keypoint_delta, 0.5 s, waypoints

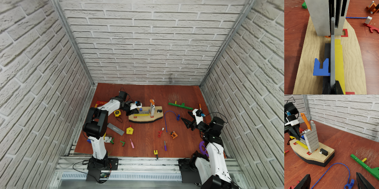R 316 705 370, -62 22 75, 77 -1 64, 70. L -26 824 467, 75 66 3, 5 0 -100, 7. Camera 915, 1 79 62, 100 -2 0

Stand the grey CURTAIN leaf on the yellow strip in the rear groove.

R500500500504499503497500497 L504497505503496510504495495
